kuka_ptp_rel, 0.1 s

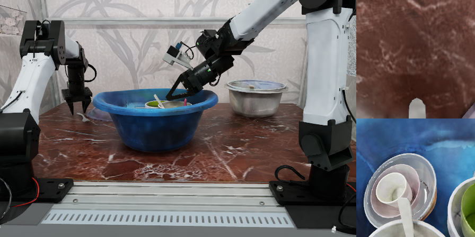R joints 32 98 65 -24 -48 -37, 272 11 142, -8 83 -56, 99 -2 -16, 29. L joints 8 146 129 -57 -8 -27, 546 405 15, 24 17 -96, 58 -81 0, 43. Camera -438 -30 303, 95 3 -31, 3 -100 0

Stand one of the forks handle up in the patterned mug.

R: GRIP(29.7)
L: PTP_REL {A1 0.02, A2 -0.03, A3 -0.39, A4 0.38, A5 0.00, A6 0.02}
L: GRIP(43.8)
